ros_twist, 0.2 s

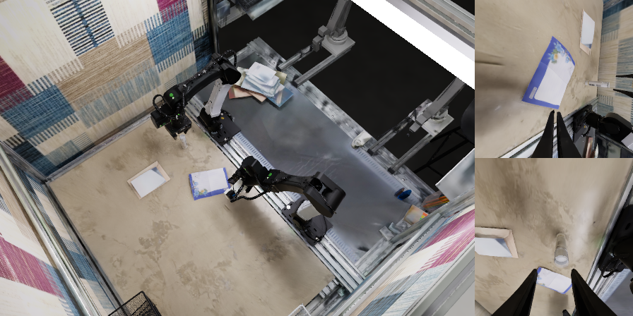R 176 -315 125, 7 0 -100, -100 0 -7, 50. L 128 -16 79, 41 -62 -66, 6 -71 70, 4. Camera 485 467 1491, -28 -35 -89, -77 63 0

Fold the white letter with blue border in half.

right_twist: {linear: {x: 0.004, y: 0.003, z: 0.098}, angular: {x: 0.00, y: -0.03, z: 0.06}}
right_gripper: {position: 0.050}
left_twist: {linear: {x: 0.000, y: 0.000, z: 0.000}, angular: {x: 0.00, y: 0.00, z: 0.00}}
left_gripper: {position: 0.003}
